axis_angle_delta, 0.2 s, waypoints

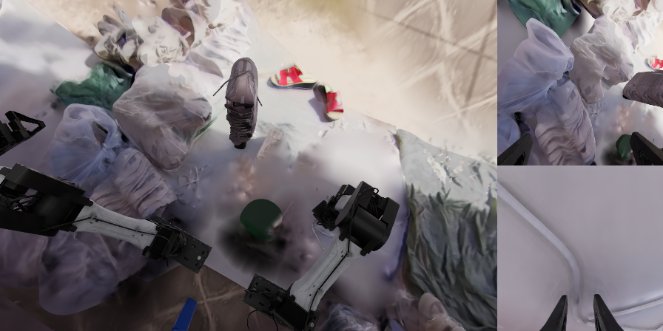R 335 -229 18, -2 1 -100, -39 -92 0, 27. L 69 584 492, 57 16 -81, 68 -65 35, 95. Camera 88 -26 1034, 29 15 -94, 47 -88 0

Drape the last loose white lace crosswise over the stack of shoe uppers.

right position: 0.4 0.2 -1.2; rotation: 0.41 -0.89 -0.22 0.3; gripper: 2.8
left position: 0.0 0.0 0.0; rotation: -0.74 0.28 0.61 0.1
